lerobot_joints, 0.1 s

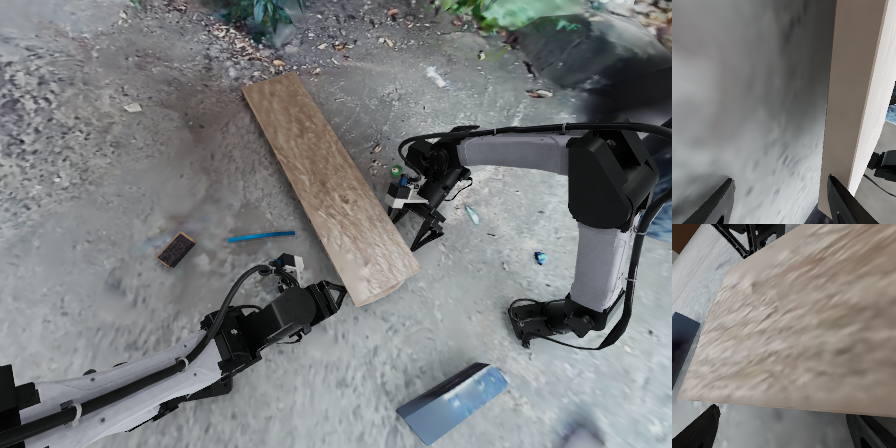R joints 32 134 87 -66 -59 -76, 226 -90 37, -61 64 -47, 76 32 -56, 88. L joints -70 81 19 21 1 -90, 111 89 35, 25 -71 -66, 22 -62 75, 63. Camera 60 134 632, 33 -12 -93, -15 -99 8
{"right_j1.pos": 31.6, "right_j2.pos": 133.7, "right_j3.pos": 87.4, "right_j4.pos": -66.3, "right_j5.pos": -59.1, "right_j6.pos": -75.6, "right_grip.pos": 96, "left_j1.pos": -69.9, "left_j2.pos": 81.1, "left_j3.pos": 18.8, "left_j4.pos": 20.9, "left_j5.pos": 0.9, "left_j6.pos": -89.8, "left_grip.pos": 69}

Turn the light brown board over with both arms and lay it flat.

{"right_j1.pos": 35.9, "right_j2.pos": 141.6, "right_j3.pos": 99.4, "right_j4.pos": -80.6, "right_j5.pos": -62.1, "right_j6.pos": -91.0, "right_grip.pos": 96, "left_j1.pos": -69.8, "left_j2.pos": 80.5, "left_j3.pos": 19.8, "left_j4.pos": 21.4, "left_j5.pos": 1.6, "left_j6.pos": -89.8, "left_grip.pos": 70}
